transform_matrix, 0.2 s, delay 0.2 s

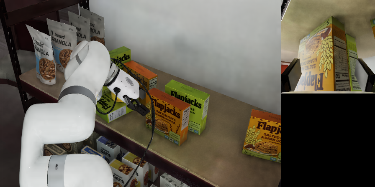R 495 185 107, 44 -55 -71, 78 63 0, 88. Camera -213 -326 744, 66 50 -56, 60 -80 0
matrix: -0.443 0.779 0.443 0.495 0.551 0.627 -0.551 0.185 -0.707 0.000 -0.707 0.107; gripper: 0.088

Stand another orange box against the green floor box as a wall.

matrix: -0.446 0.779 0.441 0.495 0.551 0.627 -0.550 0.183 -0.706 -0.002 -0.709 0.081; gripper: 0.089
